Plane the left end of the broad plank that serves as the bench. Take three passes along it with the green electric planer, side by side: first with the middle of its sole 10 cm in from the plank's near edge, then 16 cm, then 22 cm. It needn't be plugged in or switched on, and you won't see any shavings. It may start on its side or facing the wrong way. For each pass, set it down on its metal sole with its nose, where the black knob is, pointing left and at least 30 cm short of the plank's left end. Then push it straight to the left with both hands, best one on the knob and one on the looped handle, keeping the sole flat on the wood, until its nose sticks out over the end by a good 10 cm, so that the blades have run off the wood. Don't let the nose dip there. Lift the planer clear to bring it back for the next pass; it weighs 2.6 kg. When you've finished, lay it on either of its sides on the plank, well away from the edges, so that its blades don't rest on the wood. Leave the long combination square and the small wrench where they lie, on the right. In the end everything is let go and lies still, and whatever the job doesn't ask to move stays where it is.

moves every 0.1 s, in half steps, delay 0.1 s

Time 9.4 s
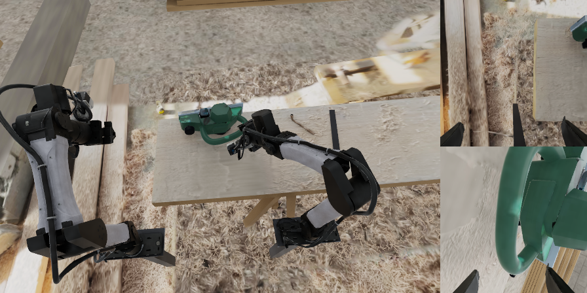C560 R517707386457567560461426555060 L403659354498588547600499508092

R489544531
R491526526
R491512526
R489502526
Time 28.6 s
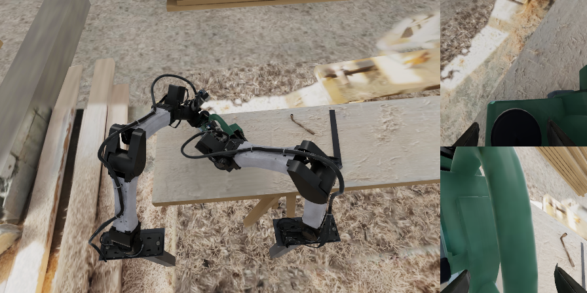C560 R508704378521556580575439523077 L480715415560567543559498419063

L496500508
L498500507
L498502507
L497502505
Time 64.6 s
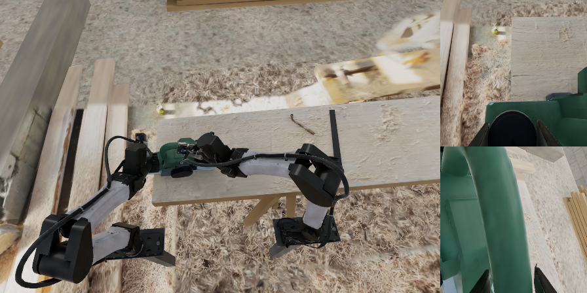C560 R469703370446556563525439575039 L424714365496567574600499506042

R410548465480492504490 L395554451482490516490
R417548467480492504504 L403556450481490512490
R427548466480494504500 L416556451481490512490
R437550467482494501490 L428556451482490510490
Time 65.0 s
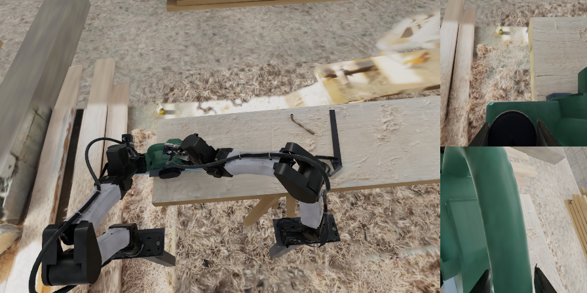C560 R458704369445556562525440576039 L413714364496567574600499506042

R455550470482494501490 L446554454482490510490
R458550471482494501504 L452556454481490508490
R460550473482494501500 L455556455481490508490
R458550473484494501490 L455556455481490506490
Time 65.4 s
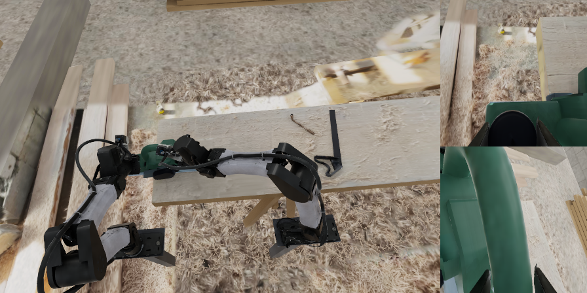C560 R454704368445556562525440576039 L408714364496567574600499506042

R462550472484494501490 L459556456481490506490
R463550474484494501504 L462556457481492506490
R463550474484494501500 L462556459480492504490
R463550474484494501490 L462556459480492504490
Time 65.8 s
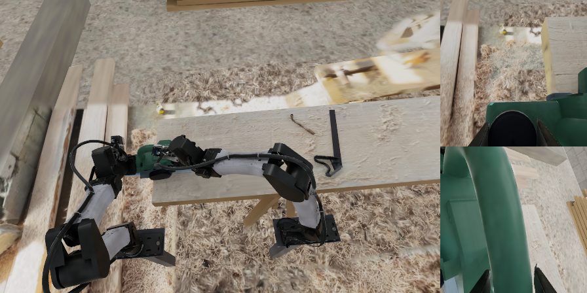C560 R450704368445556562525440576039 L405714363496567574600499506042

R470550476484494501490 L469556459480492504490
R476552476484494501504 L476556462480492504490
R480552477484494501500 L480556462478492505490
R480550477484494501500 L480556462478492505490
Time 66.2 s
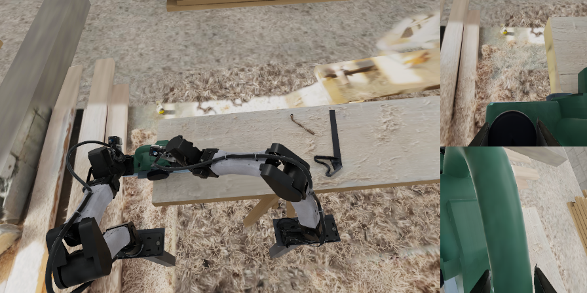C560 R449704368445556562525441576038 L404714363496567574600499506042

R480552477483494499490 L480556462480490504490
R480552477484494501490 L480556462478492505490
R480550477484494501504 L480556462478490505490
R480552477484494501500 L480556462478490505490
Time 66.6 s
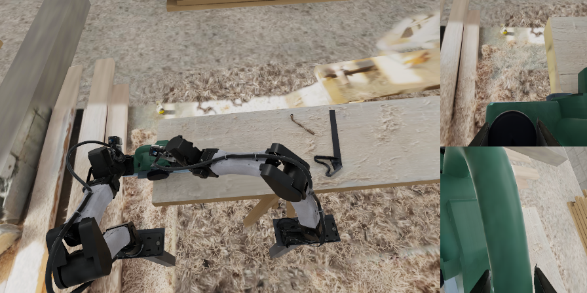C560 R449704368445556562525441576038 L404714363496567574600499506042

R480552477484494501500 L480556462480490504490
R480552477484494501500 L480556462478492505490
R480552477484494501500 L480556462478492505490
R480550477484494501500 L480556462480490504490
R481510487490496501490 L486516483487494504490
R485468498494498502490 L494476502494496502490
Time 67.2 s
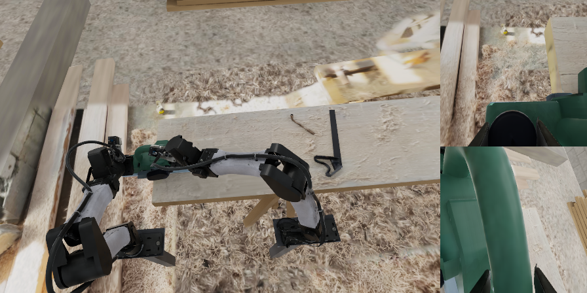C560 R449704368445557561525441577038 L403714363496567574600499506042

R487438504501498504490 L498444520501498502490
R488406514509500508490 L502414539513500502490
R487394519514498510490 L503404549520502502490
R483384520518496511490 L504398553525502499490
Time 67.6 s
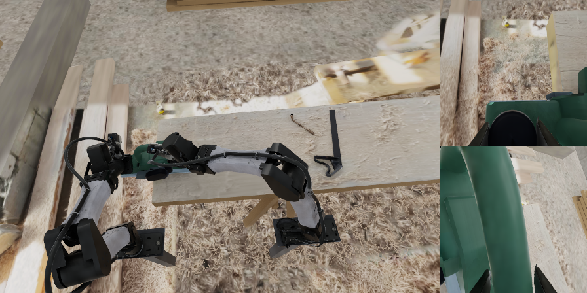C560 R449701369449561561525443578038 L403710364494571571600502507042

R483400512516494512490 L505418544522502495490
R484418503512492511490 L508444531517502493490
R486434494509492510490 L511462522514502491490
R487440491507492510490 L512466519512502490490
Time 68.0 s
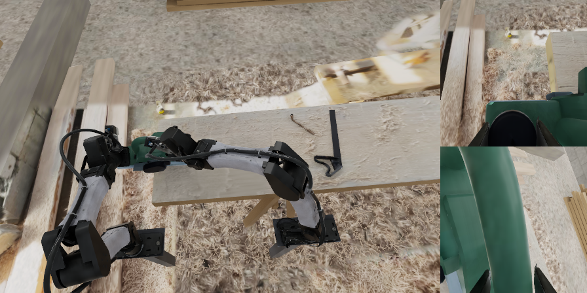C560 R449696371449558564527440576038 L402704367493567574600504506042

R485438492507492510490 L510466518512502490490
R485438492507490510490 L510464518512502490490
R485438492507492510490 L510464518512502490490
R485438492507492510490 L510464520512502492490
R485436492509492510490 L510462520514502491490
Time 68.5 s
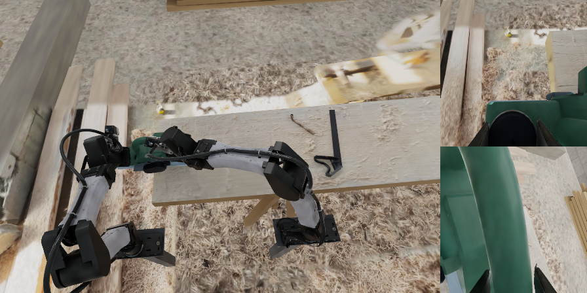C560 R449696371450558564526440576038 L403704367493568573600504506042

R485436492509490510490 L510462520514502491490
R492436496509492510490 L517464520512500492490
R501434497509492510490 L523466520512500492490
R524430503512492511490 L538470522510498493490
R542426506514490512490 L553474521510498493490
R566420509516490512490 L570478522510498493490
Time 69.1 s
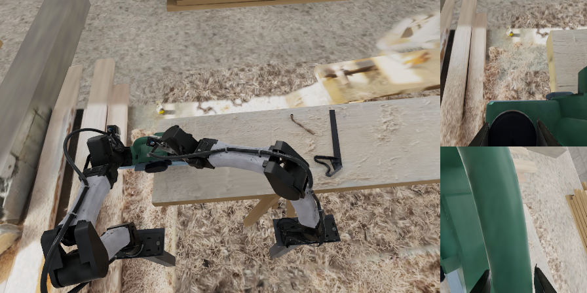C560 R452698373450559563527441576038 L405704367489568572599507508042

R579412511518490511490 L580480521510498491490
R584410516520490511490 L580484521508496491490
R557412509518488511490 L553486517506496494490
R558410511519488513490 L551486518507494496490
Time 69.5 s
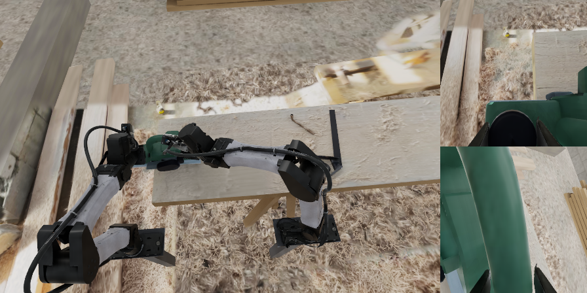C560 R464698374450559563526440576038 L418705369491568573600505508042

R565406515519490515490 L555482521506492500490
R583402518521490514490 L568480523507492502490
R562398517522492516490 L544478522509492501490
R559398515524490516490 L539478519510490505490
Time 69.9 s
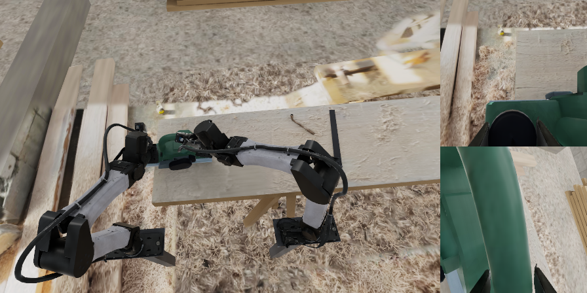C560 R476697376450560563525440576038 L430705371492568573600503508042

R566404517522490516490 L543480518509490508490
R585406518522490516490 L561484521507488508490
R562406512522490516490 L538484515507488510490
R559406513522488516490 L534482515507488510490
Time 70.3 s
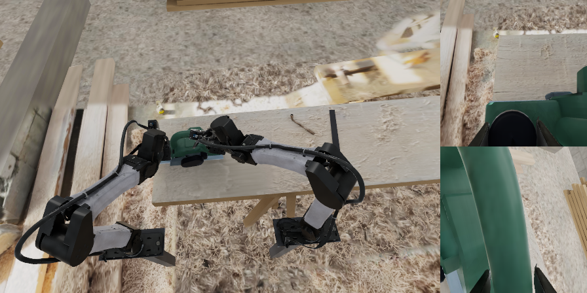C560 R488696379450560563524440576038 L442705373492567574600503508042

R563408514522488516490 L536484514508486512490
R580412515522488516490 L552486519509486514490
R557410509524488516490 L531486513509486514490
R553410509524488518490 L526486511509486516490
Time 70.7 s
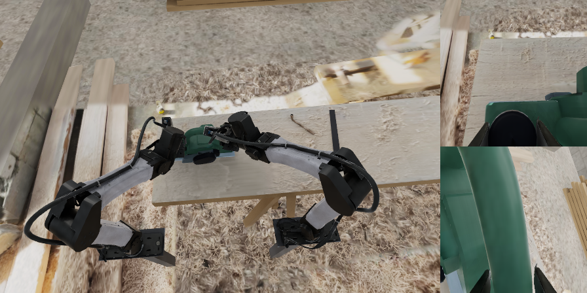C560 R499696381450560563524440577038 L453704376493566574600502507042

R557412509524486518490 L529486512508484519490
R574414510524486516490 L545486517508486519490
R552410507526486515490 L523488514510486518490
R550408506526484515490 L520486511512484517490
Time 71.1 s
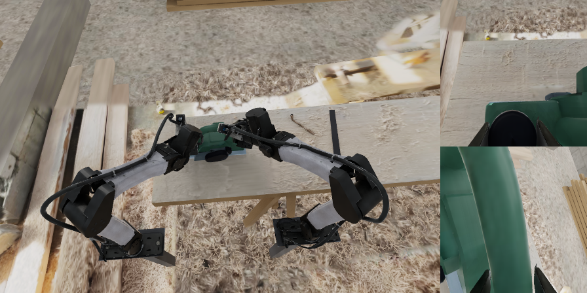C560 R511695383449560562525441577038 L465704378493567574600502507042

R552410507526484517490 L524486509511484522490
R570414510526484517490 L540488515511484522490
R549414504526484515490 L518490511511484522490
R544412501526482515490 L516490510511484524490
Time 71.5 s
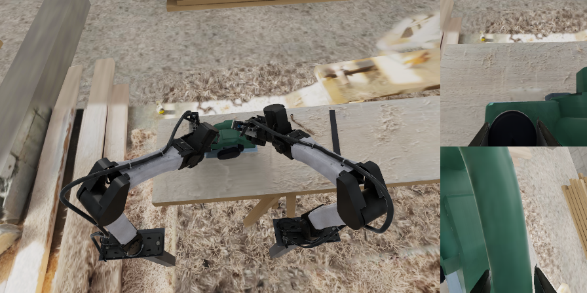C560 R523695385449560562524441577038 L477704380494566575600501507042

R547412502526482517490 L519488509512484526490
R562410504528480516490 L534488515514484525490
R540410500530480516490 L512490511514484525490
R535410500530478516490 L509492510514484525490
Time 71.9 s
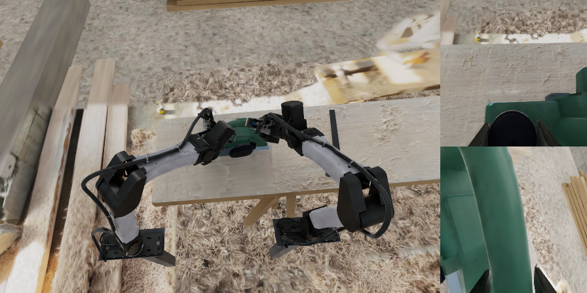C560 R535695387448560561524442577038 L489704382494566575600501507042

R539412498529478518490 L514490510513484527490
R549410502529478518490 L523492514515484529490
R553408502530476516490 L530494516516484526490
R549404504531474518490 L528492516517484528490
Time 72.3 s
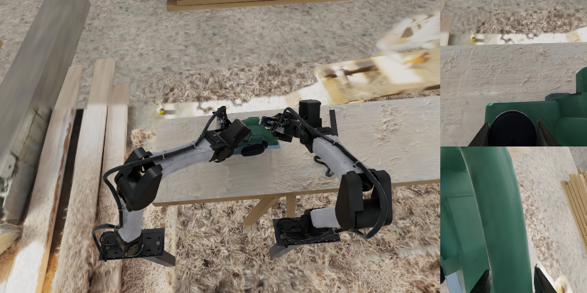C560 R547696388448560561525443578038 L501704384495567574600502506042

R525398505533472517490 L505488515517482528490
R514402512535470518490 L494494521520480530490
R510408518536468520490 L488500523522480531490
R491432518536468520490 L473526521522480531490
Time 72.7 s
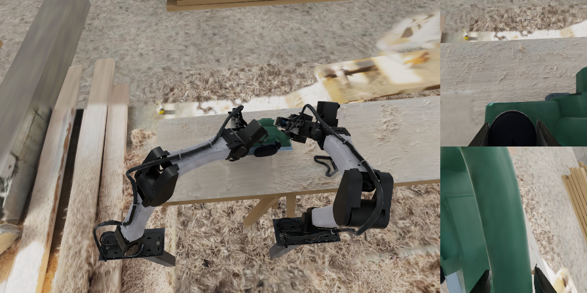C560 R558697388449560561527443578038 L512706385495568573600502505042

R477454513535468518490 L457548515520480530490
R463474503524472522490 L437562505513482536490
R461492489513476523490 L431580492504486541490
R466510477500480521490 L427596481497488543490
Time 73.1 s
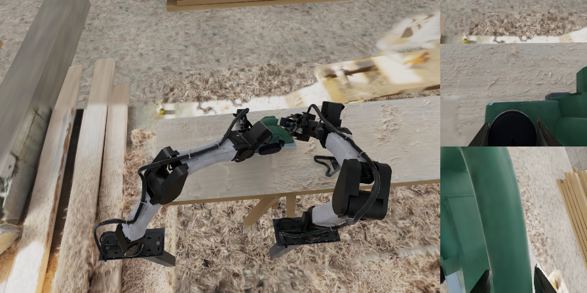C560 R561701391448558563524439576038 L515711387495565576600500507042

R468516472496482520490 L426604477493490546490
R469502474498484521490 L425586479497490545490
R470514470494486521490 L421582481498490549490
R472528465489488520490 L421584481498490549490
